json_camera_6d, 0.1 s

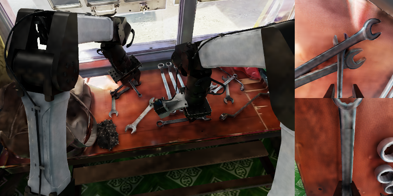R 135 61 643, 5 66 75, -14 -74 66, 11. L -47 -49 737, 32 56 76, 81 -57 9, 25. Camera 553, -5 -66 -75
{"right": {"position": [0.135, 0.061, 0.643], "rotation": [-0.989, 0.138, -0.058, -0.142, -0.740, 0.658], "gripper": 0.011}, "left": {"position": [-0.047, -0.049, 0.737], "rotation": [-0.488, -0.595, 0.638, 0.814, -0.575, 0.087], "gripper": 0.025}}

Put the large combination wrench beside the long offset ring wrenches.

{"right": {"position": [0.134, 0.064, 0.646], "rotation": [-0.990, 0.128, -0.066, -0.140, -0.745, 0.652], "gripper": 0.000}, "left": {"position": [-0.047, -0.044, 0.742], "rotation": [-0.486, -0.595, 0.640, 0.814, -0.575, 0.083], "gripper": 0.027}}
